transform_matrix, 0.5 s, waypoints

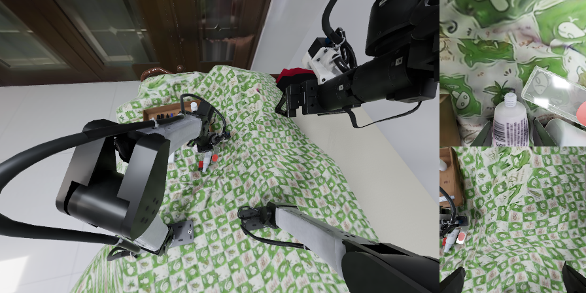R 278 -233 326, 46 1 -89, 0 -100 -1, 92. L 333 0 20, 9 -20 -98, -99 -7 -8, 36. Camera 89 17 568, 39 -13 -91, -15 -99 7
right matrix: 0.889 0.004 0.459 0.278 -0.001 -1.000 0.011 -0.233 0.459 -0.010 -0.889 0.326; gripper: 0.092
left matrix: 0.051 -0.995 0.090 0.333 -0.978 -0.068 -0.198 0.000 0.203 -0.078 -0.976 0.020; gripper: 0.036

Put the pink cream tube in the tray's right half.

right matrix: 0.888 0.004 0.460 0.278 -0.001 -1.000 0.011 -0.233 0.460 -0.010 -0.888 0.326
left matrix: 0.051 -0.994 0.095 0.335 -0.977 -0.070 -0.200 -0.001 0.206 -0.083 -0.975 0.021; gripper: 0.022
